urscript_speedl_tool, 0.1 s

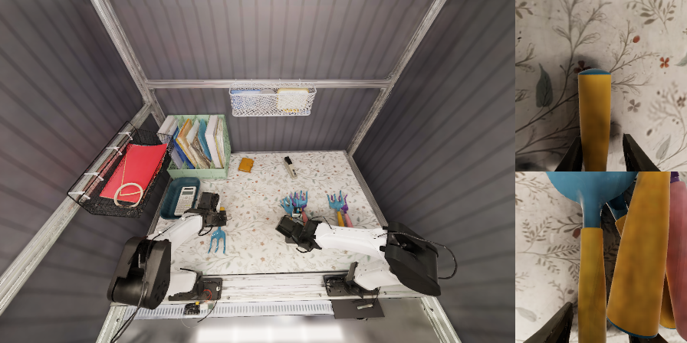R 167 776 256, 5 91 41, 100 -2 -6, 49. L -187 778 325, 16 93 34, 98 -18 3, 39. Camera 796, -1 78 63, 100 1 0

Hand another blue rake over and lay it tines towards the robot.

speedl(in_tool([-0.006, -0.002, 0.013, -0.01, -0.03, 0.00]), a=5) # right
rq_move(232) # right
speedl(in_tool([0.024, 0.015, -0.122, 0.01, -0.06, -0.01]), a=5) # left
rq_move(147) # left
